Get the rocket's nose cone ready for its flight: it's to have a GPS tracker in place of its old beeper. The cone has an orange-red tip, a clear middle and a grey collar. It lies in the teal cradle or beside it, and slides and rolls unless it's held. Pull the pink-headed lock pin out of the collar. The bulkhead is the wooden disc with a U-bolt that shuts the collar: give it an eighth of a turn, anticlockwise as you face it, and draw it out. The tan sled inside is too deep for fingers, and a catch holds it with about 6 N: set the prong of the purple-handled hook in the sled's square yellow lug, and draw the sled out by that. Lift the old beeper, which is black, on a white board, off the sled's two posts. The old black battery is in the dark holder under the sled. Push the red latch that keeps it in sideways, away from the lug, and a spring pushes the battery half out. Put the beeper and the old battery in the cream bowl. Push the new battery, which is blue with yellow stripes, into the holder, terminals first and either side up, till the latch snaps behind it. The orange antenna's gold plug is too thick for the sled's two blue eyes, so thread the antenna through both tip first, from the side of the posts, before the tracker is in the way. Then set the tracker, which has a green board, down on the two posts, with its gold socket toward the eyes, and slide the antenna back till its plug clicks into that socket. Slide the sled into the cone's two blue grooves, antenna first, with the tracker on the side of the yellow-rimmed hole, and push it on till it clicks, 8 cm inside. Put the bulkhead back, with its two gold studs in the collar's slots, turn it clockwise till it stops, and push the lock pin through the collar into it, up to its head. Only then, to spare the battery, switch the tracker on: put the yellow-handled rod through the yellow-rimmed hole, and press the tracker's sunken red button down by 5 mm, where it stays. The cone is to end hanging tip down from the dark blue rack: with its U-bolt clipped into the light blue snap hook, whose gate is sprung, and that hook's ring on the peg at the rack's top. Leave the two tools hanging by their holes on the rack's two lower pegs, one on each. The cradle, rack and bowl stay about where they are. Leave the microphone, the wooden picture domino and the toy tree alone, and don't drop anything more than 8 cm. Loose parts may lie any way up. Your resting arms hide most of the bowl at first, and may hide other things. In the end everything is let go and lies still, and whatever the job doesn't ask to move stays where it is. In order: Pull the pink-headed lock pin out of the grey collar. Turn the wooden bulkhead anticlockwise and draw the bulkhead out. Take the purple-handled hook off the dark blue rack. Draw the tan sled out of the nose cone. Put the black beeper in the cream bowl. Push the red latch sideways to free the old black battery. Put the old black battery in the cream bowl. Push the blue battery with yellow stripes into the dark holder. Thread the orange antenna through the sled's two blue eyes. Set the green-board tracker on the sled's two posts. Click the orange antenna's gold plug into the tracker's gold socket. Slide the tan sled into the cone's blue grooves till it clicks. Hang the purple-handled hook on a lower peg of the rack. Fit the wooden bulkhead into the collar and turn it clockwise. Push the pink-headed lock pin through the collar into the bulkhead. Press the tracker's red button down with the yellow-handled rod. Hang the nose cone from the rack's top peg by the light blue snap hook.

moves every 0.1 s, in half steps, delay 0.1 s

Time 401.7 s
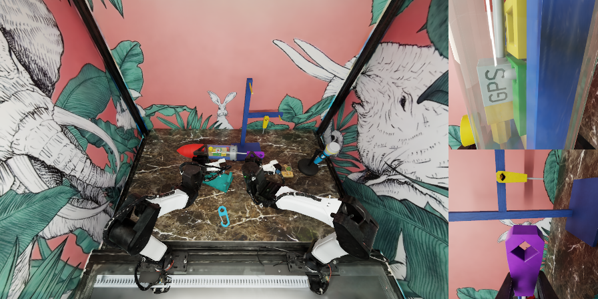C552 R534668373506520598502598480021 L484674384520510597508599489070

R485522497493500492490
R487520498493500492490
R487520498493498492490
R486520499493496492490
R486520499493496492490
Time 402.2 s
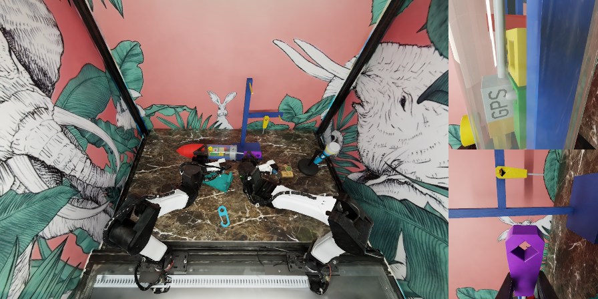C552 R531668373507519598502598480021 L483674384520510598508599489070

R487520498493494492490
R490520495493494492490
R493520495493494492490
R493520495493494492490
R493520495493494492490
R495520497493496492490
R495520497493496492490
R495520497493496492490
R495518497493496492490
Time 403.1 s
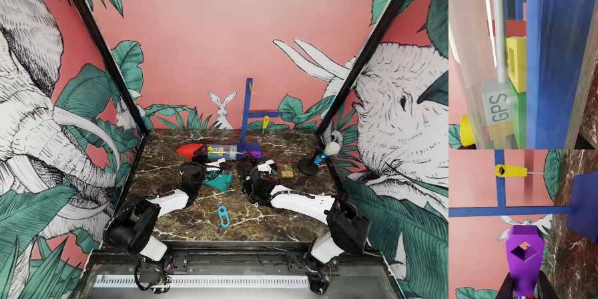C552 R530668373507519598502598480021 L483674384519510598508599489070

R497516497495496494490
R497514497495498494490
R497514497496498495490 L503496500
R496512498496498495490 L503496500
R497510500496498495490 L503494500
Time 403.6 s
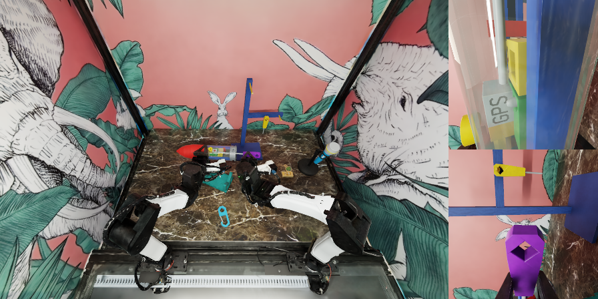C552 R530669373507520598503598479021 L483675384519511597507599487070

R499510498496498495490 L501492502
R499508498 L501492502
R499508498 L501492502
R497508500 L501492502
R497506500 L501492502
R497506500 L501492502
R499506498 L501492502
R499506498 L501492502
R499506498 L501492502
R500504500 L501492502
R500504500 L501492502
R502496499502500499490 L501492502
R505488496502502499490 L501492502
R505484496503504500490 L501492502
R507478496 L501492502
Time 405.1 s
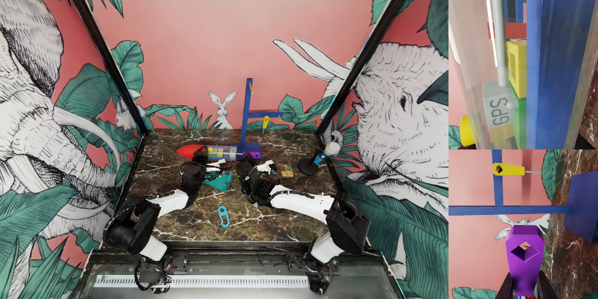C552 R530669373507521598504598479021 L483675384519511597507599487070

R516482494 L501492502
R524484495 L501492502
R534482494 L501492502
R543482492 L501492502
R549480495 L496492501
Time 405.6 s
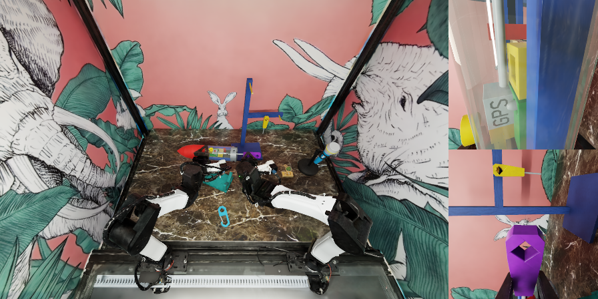C552 R531669372507522597504597478021 L485675383522511597507599487070

R551478495505504503490 L488492505503494497490
R546478498507504502490 L485492505503492497490
R543484500507508502490 L487492506502492499490
R539492503506510500490 L485492505502492499490
R538498504506512498490 L487492506502492499490
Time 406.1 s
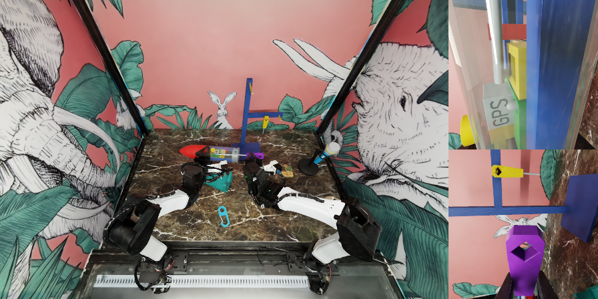C552 R534669371502523597504597477021 L486675383524511596506599487070

R536502506506512498490 L488492505502494499490
R538504507506512498490 L491492505
R541508507505514496490 L493492504
R545508509505516496490 L498492501
R545502509504518499490 L503494500
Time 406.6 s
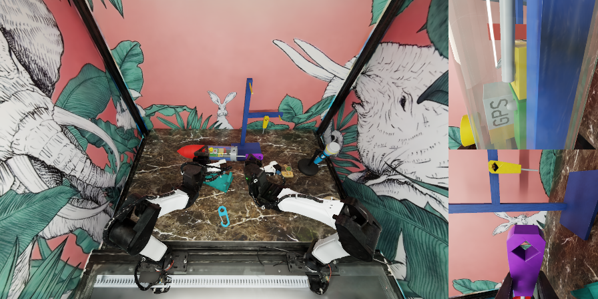C552 R533670371499522597505597478021 L484675383520511597507599487070

R545502509505520496490 L506494500
R545500509505520496490 L506494500
R545500509505520496490 L506494500
R546500508505520496490 L506496498
R546500508505520496490 L506498498
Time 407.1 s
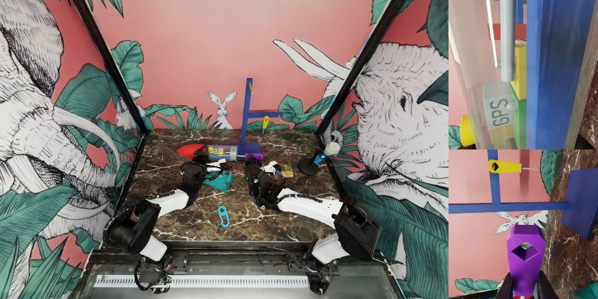C552 R533670372499521598503598479021 L484675384520511597507599488070

R545500506503518495490 L503500497
R541498504502518496490
R534496502502516496490
R530494501502516496490
R527494501502514496490
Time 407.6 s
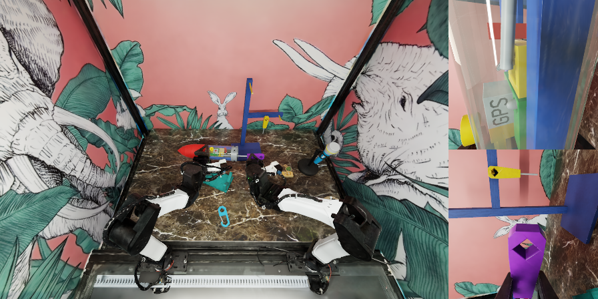C552 R535671372501521598503598479021 L485675383522511597507599487070

R523494502503512497490
R516494500502508499490
R507496499
R503496500
hold
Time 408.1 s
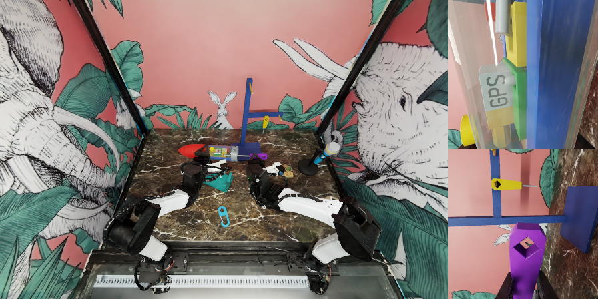C552 R539671372507520598504598479021 L485675383522511597507599487070

hold
R497496500
R497496500
R497496500
R497496500
R496498501
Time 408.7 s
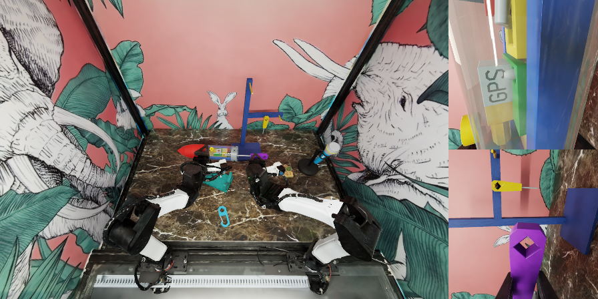C552 R539671372508520598504598479021 L485675383522511597507599487070

R496498501
R494498500
R494498500
R490496501
R487496500
R483496502
R480498501
R476500502
R471502504 L503504500
R471504504 L504506499
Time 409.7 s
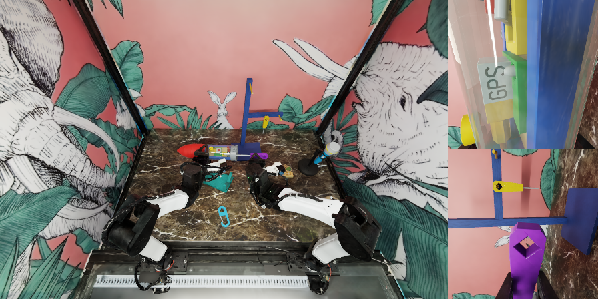C552 R539670373509520598504598480021 L484674383520510597508599488070

R469504503 L507506499
R464504502 L509506498
R464504502 L509504498
R460506503500494503490 L511504498
R457508503500492503490 L511504498
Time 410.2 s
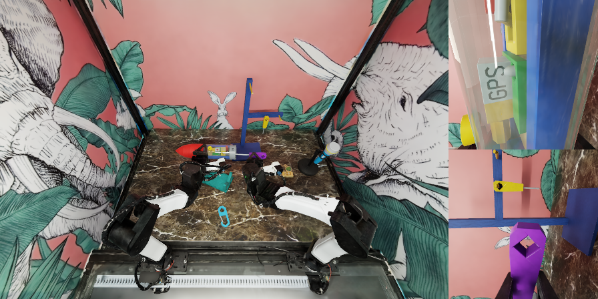C552 R537670373512519597504598480021 L483674384518510598508599488070

R457506503500492503490 L509504498
R453508501498490504490 L511504498
R449508502497488503490 L511504498
R449508502497486503490 L510504496
R446508502498486504490 L509504498
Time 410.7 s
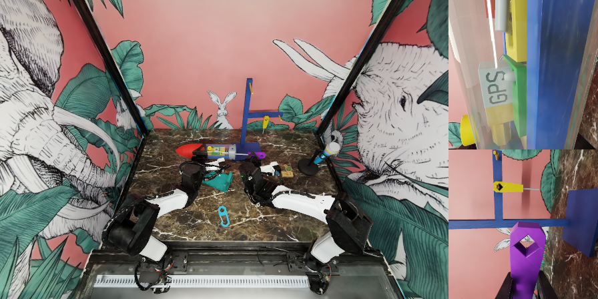C552 R536670374514519597504598480021 L482674384518510598508599488070

R446508502498486504490 L509504498
R446508502498486504490 L507504499
R446508502498486504490 L504504499
R448508500498488504490 L504504499
R445508500498486504490 L503504500
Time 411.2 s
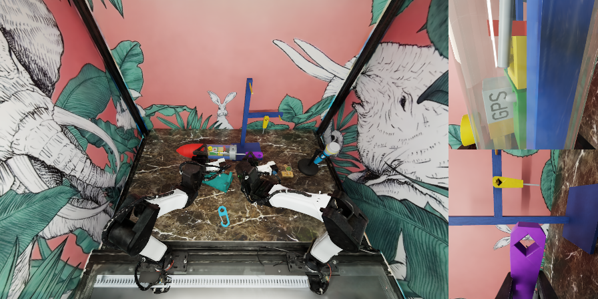C552 R533671374515519597504598480021 L483674384519510598508599488070

R445508500498486504490 L503504500
R442508500498484504490 L502504499
R442510500498484504490 L502504499
R445510500498482504490 L502504499
R448508498497482505490 L502504499
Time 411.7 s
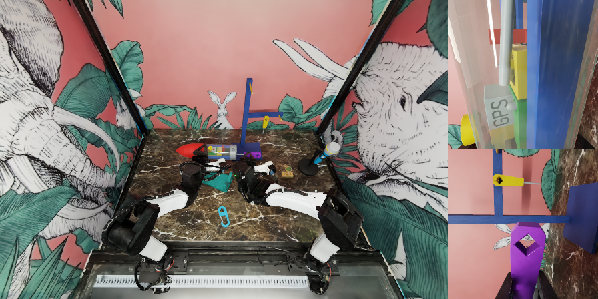C552 R532671375516519597505598480021 L483674384520510598508599488070

R449508499497482505490 L502504499
R449508499498482507490 L502504499
R449508499498482507490 L502504499
R453508498500482506490
R463504497500484506490
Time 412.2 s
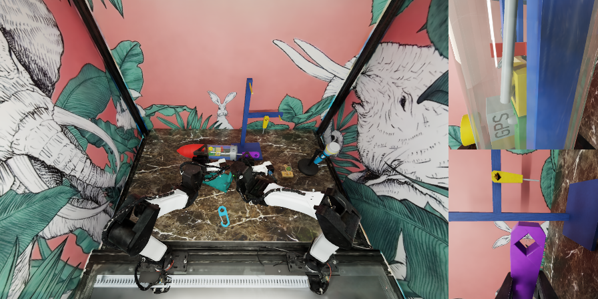C552 R529671375515519597505598480021 L484674383520510597508599488070

R473500499498488504490 L495500504
R475500498498488504490 L495500504
R475500498498488504490 L495500504
R477500498500488503490
R487500498500492503490
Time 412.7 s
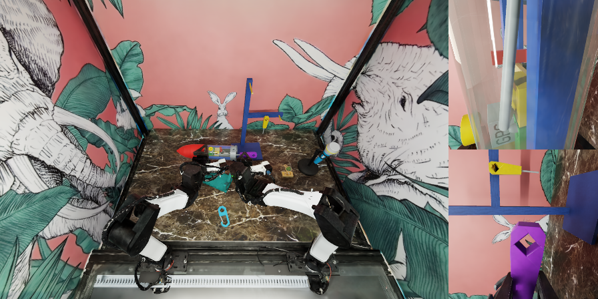C552 R527672375511520597504598479021 L484674383520510597508599488070

R500496500 L497502503
R500496500 L497502503
R504492499 L497500503
R510488499 L497502503
R513484500
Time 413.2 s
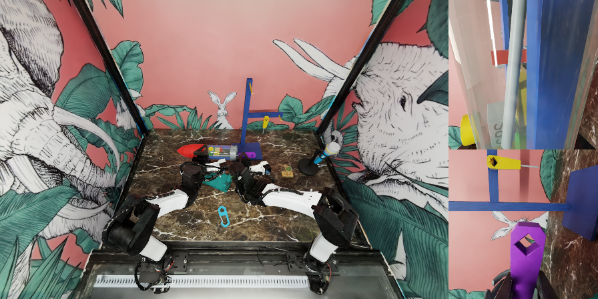C552 R526672375509521597505598479022 L484674383520510597508599488070

R516480497504500502490
R519476497511500501490
R520476499516502500490
R520472499521502500490 L497500503
R520470501526504499490 L494498502
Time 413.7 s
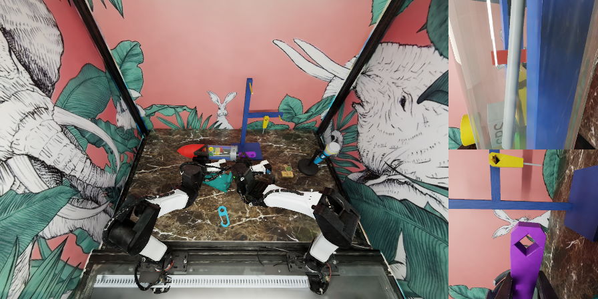C552 R526672375507518598506598482022 L484674383521510597508599488070

R518468503527504501490 L494498502
R520468504528504502490 L494498502
R518468506530506504490 L494500502
R521466506531506505490 L494500502
R520468504524508506490 L496502501
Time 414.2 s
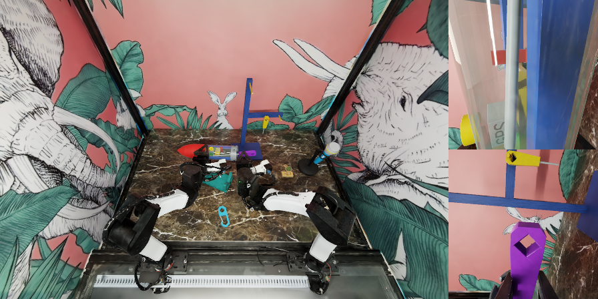C552 R526670376504505600510599495022 L484674383521510597508599488070

R521470503517508507490
R523472502511508509490
R524476500508508512490
R524480500508508512490
R524480500506508513490 L500504500
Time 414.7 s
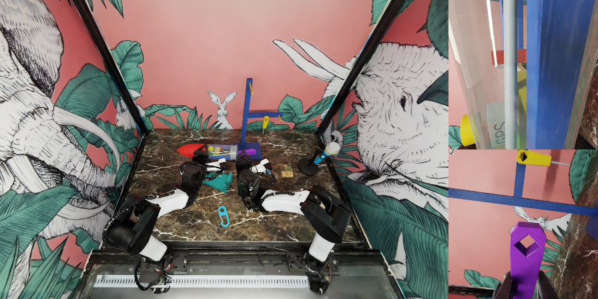C552 R526669376503499600513599501022 L484674384521509597508599489070

R523480502506508513490 L500504500
R520480501505508512490 L499506498
R520482501505508512490 L499508498
R518484500504508510490 L499508498
R516484500505508509490 L499508498
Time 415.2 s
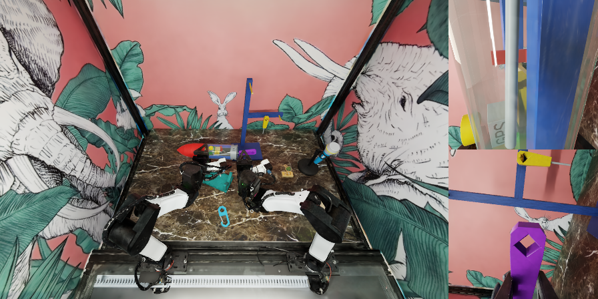C552 R526669376503498600511599502022 L484673384521509597508599489070

R511484498504506507490 L499508498
R510484499502504506490 L499508498
R507486499 L499508498
R503492500 L499508498
L499508498
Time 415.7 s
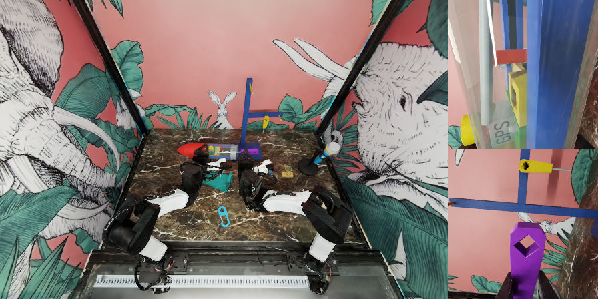C552 R528667376506497600507600503022 L484673384521509597508599489070

L499510498
L499508498
L499508498
L499508498
L499508498
L499508498
L499508498
L499508498
L499506498
L499506498
L499504498
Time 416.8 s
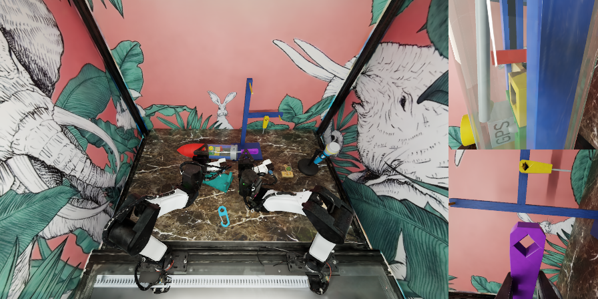C552 R528667376507497600508600503021 L484673384521509597508599489070

L499504498
hold
R507496499
R517492498501500502490
R524492495
R532492494
R533494493
R532496494503498500490
R534500494
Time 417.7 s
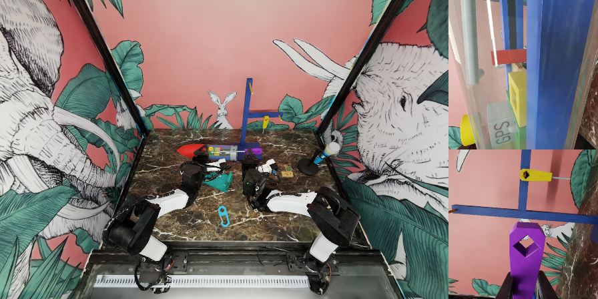C552 R533666376508497600507600503021 L484674384521510597508599488070

R540502494
R548506498 L500496500
R555510500 L501494502
R562512499 L501494502
R566514496 L501492502
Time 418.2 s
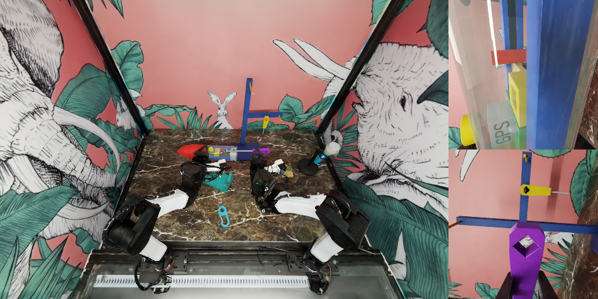C552 R542666376508495600506600504021 L484675383521511597507599487070

R566516493496496495490 L501492502
R559518494495494494490 L501492502
R550520494493494492490 L501492502
R527526495492494491490 L501492502
R520530496492496491490 L500492500
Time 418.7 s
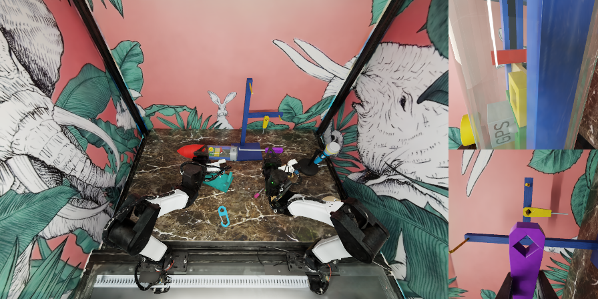C552 R556664375508493599503600506021 L484675383521511597507599487070

R517532496491496489490 L501494502
R524530495492498491490 L501494502
R524522495493500492490 L501492502
R522522495493498492490 L500494500
R520524496492498491490 L501494502
